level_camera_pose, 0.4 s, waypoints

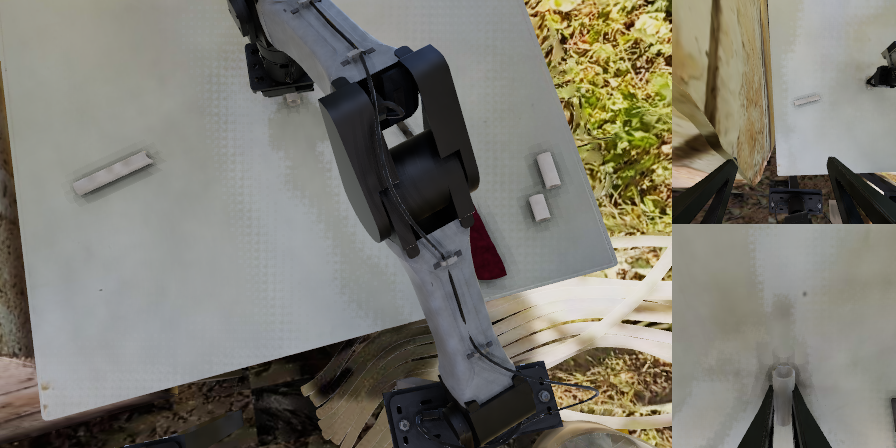R -77 654 400, -2 98 18, 99 -1 15, 17. L -393 347 117, -12 87 49, 98 1 22, 92. Camera 669, -1 96 27, 100 2 0
R481663350498598518599499515017 L402587279488587549598501522092

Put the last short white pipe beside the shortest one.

R481657350498598518599499516000 L402587279488586549598501522092
